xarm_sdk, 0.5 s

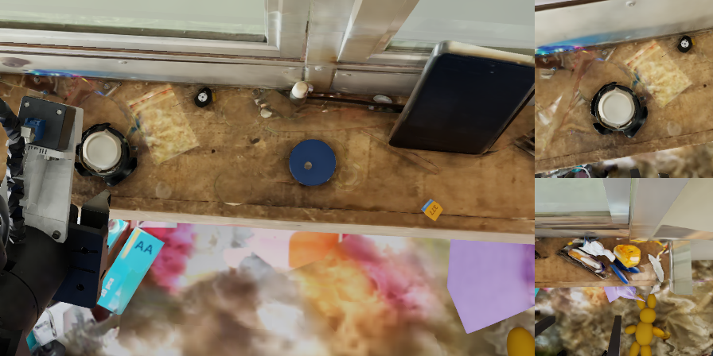R 271 -275 319, 47 0 -89, -1 -100 -1, 93. L 287 255 89, 55 -10 -83, -16 -99 1, 46. Camera 238 105 726, 12 0 -99, 7 -100 1
right.set_servo_cartesian([271.4, -275.4, 319.4, -179.5, -27.7, -0.7])
right.set_gripper_position(850)
left.set_servo_cartesian([286.6, 255.5, 88.7, 179.3, -34.1, -9.1])
left.set_gripper_position(423)

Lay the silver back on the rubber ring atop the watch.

right.set_servo_cartesian([271.3, -275.4, 319.5, -179.6, -27.8, -0.7])
left.set_servo_cartesian([285.6, 258.0, 87.7, 179.0, -33.8, -8.2])
left.set_gripper_position(433)
